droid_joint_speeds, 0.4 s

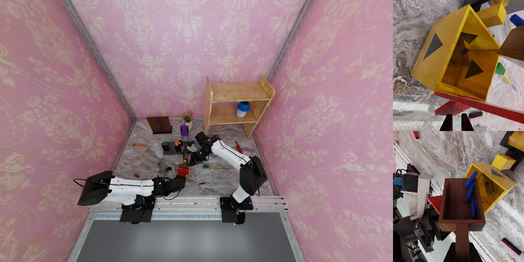R joints 37 92 72 -57 -39 12, 197 -23 164, -26 60 -76, 39 -65 -65, 12. L joints -78 76 30 -10 -26 -105, 132 30 64, 53 -41 -74, 38 -67 64, 11. Camera -111 -54 898, 62 0 -79, 0 -100 0

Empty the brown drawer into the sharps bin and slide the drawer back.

[-0.07, 0.25, 0.16, -0.22, -0.24, 0.21, 0.99, 0.00, 0.00, 0.00, 0.00, 0.00, 0.00, 0.89]
